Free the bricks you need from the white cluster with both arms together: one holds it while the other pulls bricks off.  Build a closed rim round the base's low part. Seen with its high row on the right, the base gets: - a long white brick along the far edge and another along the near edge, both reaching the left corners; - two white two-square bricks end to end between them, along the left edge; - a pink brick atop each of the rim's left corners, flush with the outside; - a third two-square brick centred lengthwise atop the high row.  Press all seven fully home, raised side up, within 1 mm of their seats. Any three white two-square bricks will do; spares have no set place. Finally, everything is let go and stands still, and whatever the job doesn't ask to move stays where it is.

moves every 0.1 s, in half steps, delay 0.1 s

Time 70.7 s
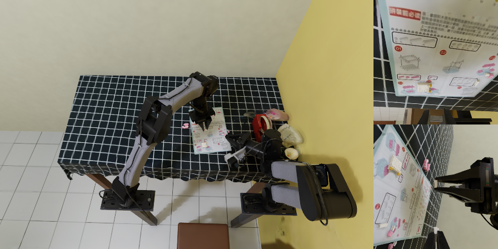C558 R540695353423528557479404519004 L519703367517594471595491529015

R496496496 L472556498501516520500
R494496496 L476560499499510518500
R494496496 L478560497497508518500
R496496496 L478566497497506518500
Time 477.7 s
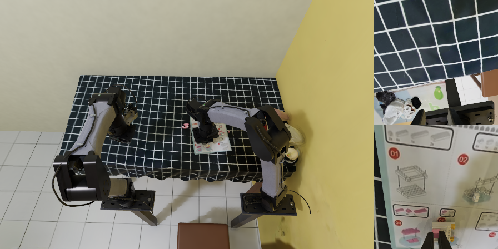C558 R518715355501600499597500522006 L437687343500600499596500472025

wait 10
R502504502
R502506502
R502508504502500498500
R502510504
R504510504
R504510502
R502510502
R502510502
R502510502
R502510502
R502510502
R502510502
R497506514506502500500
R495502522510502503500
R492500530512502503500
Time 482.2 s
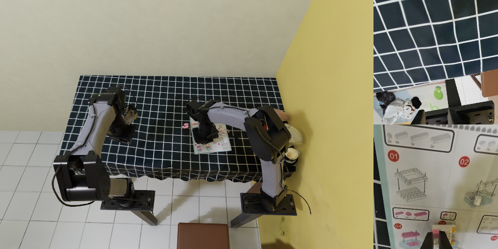C558 R518716355500600500598500522009 L437687343500600499596500472025

R493484510
R491484510
R491484510
R494454508
R494422506502498502500
R494424506
R496434504
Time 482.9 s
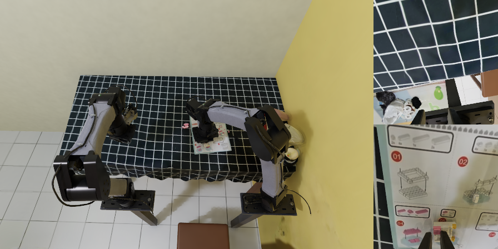C558 R517714356500600500598500522011 L437687343500600499596500472025

R504452496
R504458496
R500456500
R500456502
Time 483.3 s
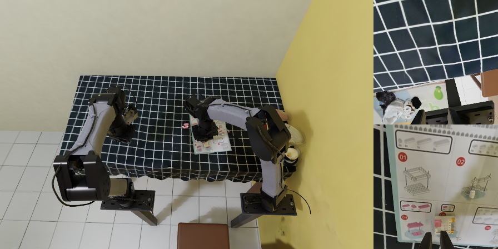C558 R517712356501600499598499522011 L437687343500600499596500472025

R498456502
R498458502
R498456504506498504500
R498456504
R498456504
R498458504
R498458504
R498458504506498504500
R496458504506498504500
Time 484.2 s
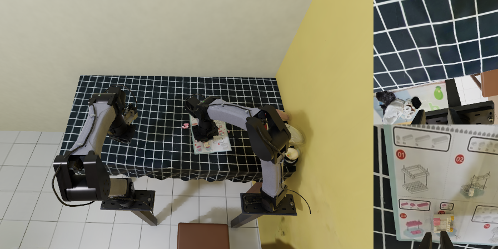C558 R518712356501600499598499522011 L437687343500600499596500472025

R496458506506498504500
R496458506506498504500
R496460506506498504500
R496460506506498504500
R496460506506498504500
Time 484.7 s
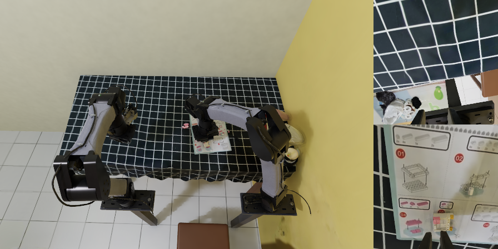C558 R518711355502600498598499522011 L437687343500600499596500472025

R496460506506498504500
R496460506506498504500
R494460506506498504500
R496466506506498504500
R498474502
R498478502
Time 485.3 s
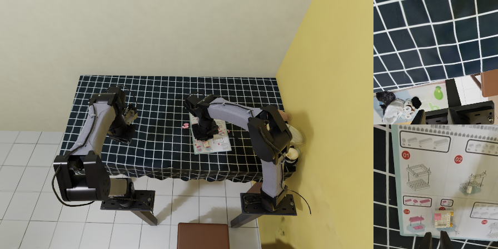C558 R517709356501600499598500522011 L437687343500600499596500472025

R498478502
R525472513502496504507
R553468525502494506507
R559466527502494506500
R578474531500494504500
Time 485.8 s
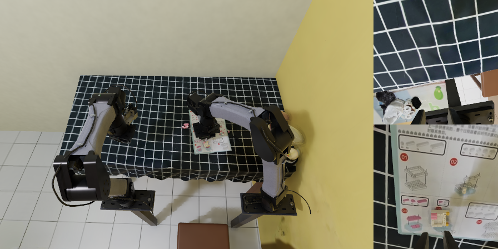C558 R520707358499600501597501523017 L437687343500600499596500472025

R583490523496490502500
R575498512492488502500
R577502514494488502500
R571502516496486504500
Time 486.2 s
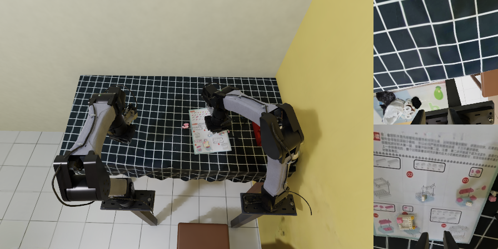C558 R531706365498600500597502522017 L437687343500600499596500472025

R567502514496488504500
R547498511498488504500
R536504506498490504500
R528510502498490504500
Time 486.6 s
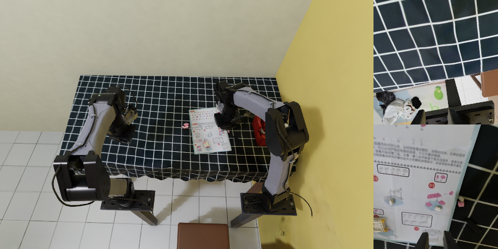C558 R541707368497600498597503524017 L437687343500600499596500472025

R528514502498492504500
R528516506500494504500
R523514509502494504500
R517514511502494506500
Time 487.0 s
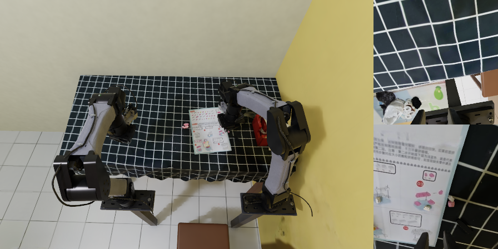C558 R545708368497600497596504527017 L437687343500600499596500472025

R515514511502496506500
R515516511502496504500
R518518509
R512516507
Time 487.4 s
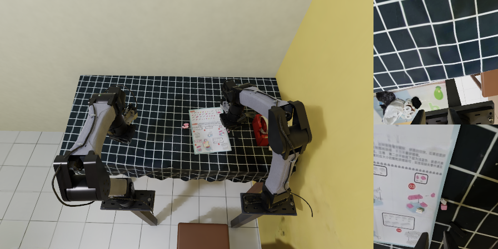C558 R547709369496600497596504528017 L437687343500600499596500472025

R510516505
R506514504
R506514502
R506514502
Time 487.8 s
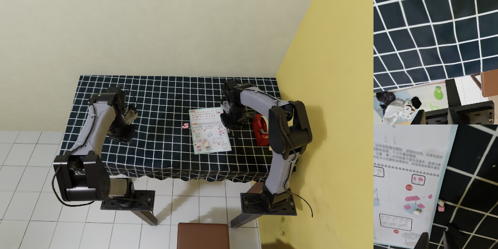C558 R547709370496600498596504528017 L437687343500600499596500472025

R506514502
R506514502
R506514502
R506512502
R502508502
R500506502
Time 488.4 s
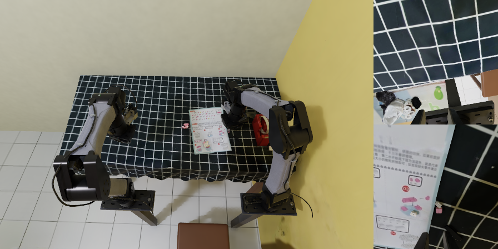C558 R548710370495600498596505529017 L437687343500600499596500472025

R498506500
R500506498
R500506498
R500506498
R500506498
R500506498
R500506498
R500506498
R500504498
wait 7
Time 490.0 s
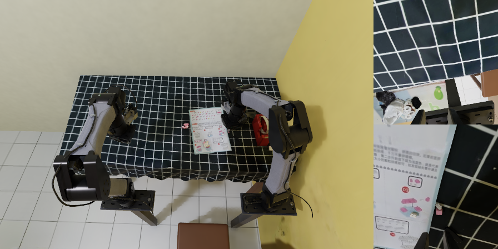C558 R548711370495600497596505529017 L437687343500600499596500472025

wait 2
R500508502
R500514502
R502518504500498502500
R502520504
R502516506
R500514506502496500500
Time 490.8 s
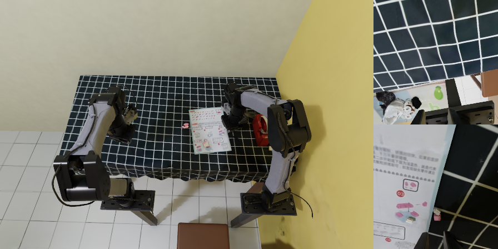C558 R549714370495600496595506529017 L437687343500600499596500472025

R498512504
R498512504
R498510502
R498508502
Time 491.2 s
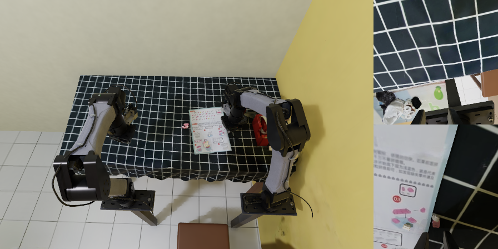C558 R549715370495600497595506530017 L437687343500600499596500472025

R498506502
hold
hold
hold
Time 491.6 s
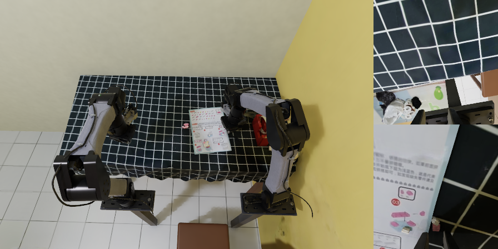C558 R549716371495600497595506530017 L437687343500600499596500472025

hold
R500502500
R500504500
R500506500
R500506500
R498506502
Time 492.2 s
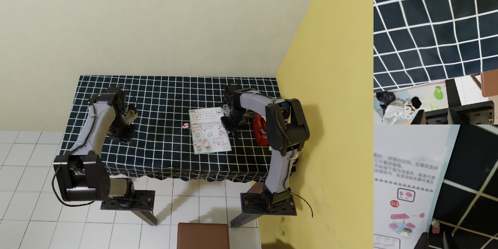C558 R549717371495600497595506531017 L437687343500600499596500472025

R498504502
R498504502
R500504502
hold
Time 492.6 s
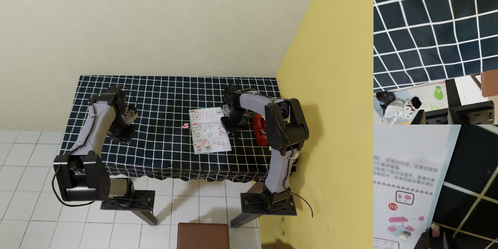C558 R549718371494600497595506531017 L437687343500600499596500472025

hold
hold
hold
hold
R500498500500500500489
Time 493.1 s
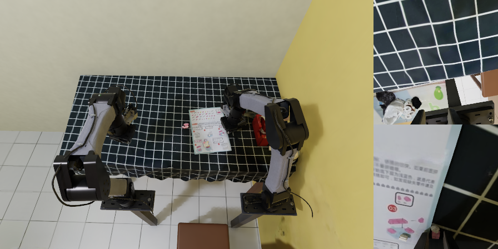C558 R549718371494600497595506531017 L437687343500600499596500472025

R500498500500500500489
hold
hold
hold
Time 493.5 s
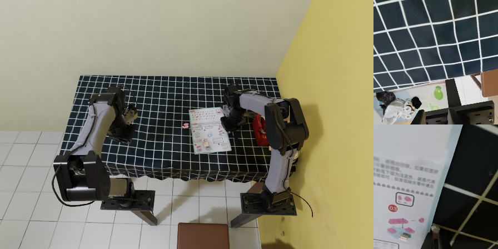C558 R548718371494600497595506531007 L437687343500600499596500472025

hold
R500464500
R500428500
R475424483500504498500
R452426471504506496500
R450440461504508496500
R441450454504510494500
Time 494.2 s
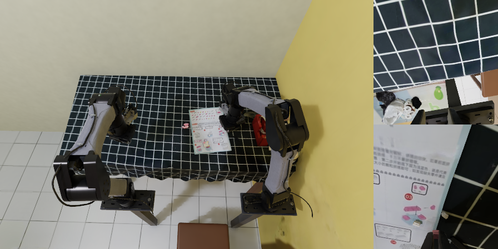C558 R545713369495600496595506531007 L437687343500600499596500472025

R443458453504514494500
R452464457504514494500
R451468455504514494500
R457472455504516492500
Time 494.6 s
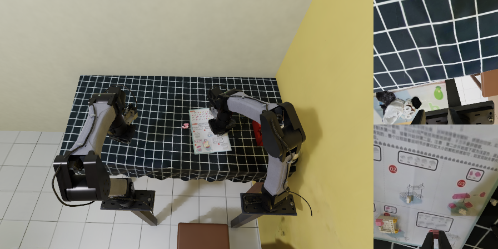C558 R533711363496600496595505531007 L437687343500600499596500472025

R459474456504516492500
R476474467504514494500
R484476473504514494500
R489478479504514494500
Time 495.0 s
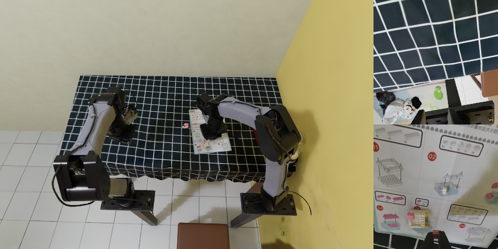C558 R525711357497600497596504528007 L437687343500600499596500472025

R487480477506512494500
R485482477504508494500
R489482481504508496500
R493484486504508496500
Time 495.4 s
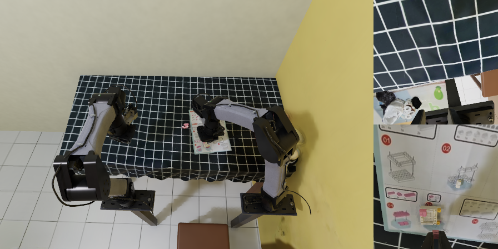C558 R522711354498600497596502526007 L437687343500600499596500472025

R495484488504508496500
R493486488504508496500
R493486488504506496500
R496486492504506496500
